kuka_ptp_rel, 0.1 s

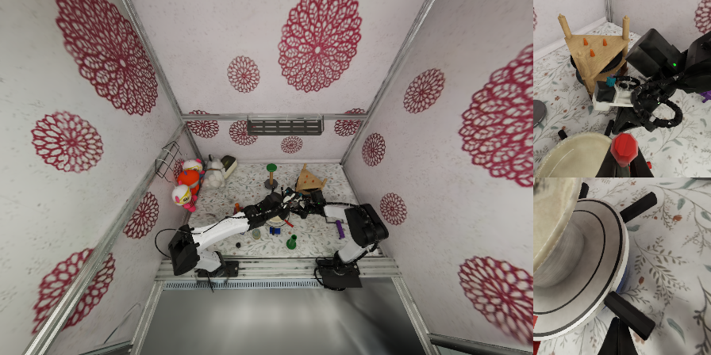R joints 14 97 40 -1 -45 -20, 300 -107 49, 20 77 -61, 80 -49 -35, 0. L joints -57 81 61 -11 -5 -4, 246 -56 234, 53 -68 -50, -78 -62 1, 12. Camera -129 58 897, 64 0 -77, -1 -100 -1

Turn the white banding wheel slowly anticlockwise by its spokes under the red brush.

R: PTP_REL {A1 0.30, A2 1.33, A3 1.64, A4 -0.17, A5 0.17, A6 -2.21}
L: GRIP(0.0)
